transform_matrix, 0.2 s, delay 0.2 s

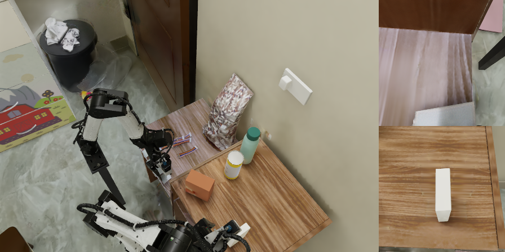R 220 -416 401, 71 3 -70, 4 -100 0, 94. L 236 -3 30, 2 -68 -73, -100 -6 3, 46. Camera 46 -520 1285, 28 46 -84, 85 -52 0
right matrix: 0.700 0.035 0.713 0.220 0.022 -0.999 0.029 -0.416 0.714 -0.005 -0.700 0.401; gripper: 0.094
left matrix: 0.062 -0.998 0.023 0.236 -0.730 -0.061 -0.680 -0.003 0.680 0.026 -0.733 0.030; gripper: 0.046

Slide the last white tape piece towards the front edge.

right matrix: 0.700 0.036 0.713 0.220 0.022 -0.999 0.029 -0.416 0.714 -0.005 -0.700 0.401
left matrix: 0.024 -1.000 0.007 0.225 -0.719 -0.022 -0.695 -0.006 0.695 0.012 -0.719 0.018; gripper: 0.039
